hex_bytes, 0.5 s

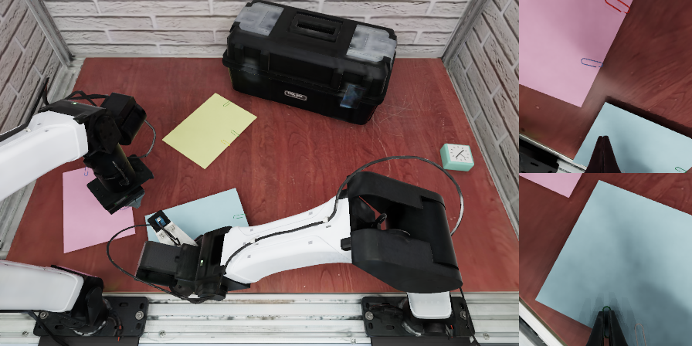R -140 673 217, -34 85 40, 74 -2 68, 7. L -251 624 322, 1 100 -1, 72 0 69, 0. Camera 707, 0 85 53, 100 0 0

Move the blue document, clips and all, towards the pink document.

78E8018AE80A8007FEFFF800800800800800800FFF
